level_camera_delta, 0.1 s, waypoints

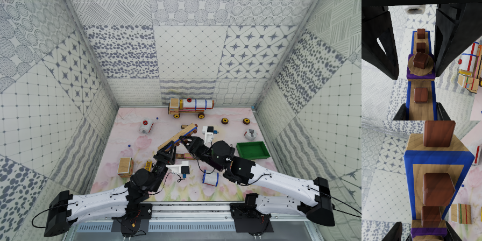R 16 551 332, -77 12 63, 24 96 12, 44. L -33 570 319, 43 -20 88, 21 97 12, 31. Camera 894, 0 78 63, 100 0 0

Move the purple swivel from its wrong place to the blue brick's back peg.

R503502498500499501499 L500499499500501500469
